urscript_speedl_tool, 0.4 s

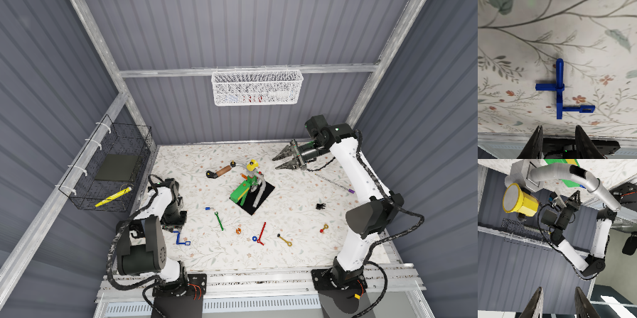R 129 556 437, -91 39 -14, 25 25 -94, 32. L -274 836 302, -5 97 -22, 100 5 1, 33. Camera 898, -1 77 64, 100 1 0

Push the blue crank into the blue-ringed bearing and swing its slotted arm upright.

speedl(in_tool([0.000, 0.000, 0.000, 0.00, 0.00, 0.00]), a=5) # right
rq_move(168) # right
speedl(in_tool([-0.003, 0.003, 0.054, -0.02, 0.00, 0.00]), a=5) # left
rq_move(167) # left
